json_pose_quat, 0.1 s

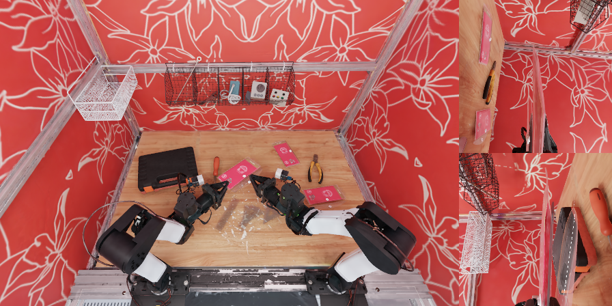R 325 -31 167, 77 63 -10, -8 -7 -99, 11. L 302 76 159, 69 -72 -1, 7 6 100, 9. Camera -133 58 875, 64 0 -77, 0 -100 -1
{"right": {"position": [0.325, -0.031, 0.167], "rotation": [0.605, -0.672, 0.316, -0.287], "gripper": 0.011}, "left": {"position": [0.302, 0.076, 0.159], "rotation": [0.664, 0.645, 0.296, 0.233], "gripper": 0.009}}

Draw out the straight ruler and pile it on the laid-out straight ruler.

{"right": {"position": [0.325, -0.030, 0.167], "rotation": [0.606, -0.671, 0.315, -0.288], "gripper": 0.000}, "left": {"position": [0.302, 0.076, 0.158], "rotation": [0.663, 0.647, 0.295, 0.233], "gripper": 0.005}}
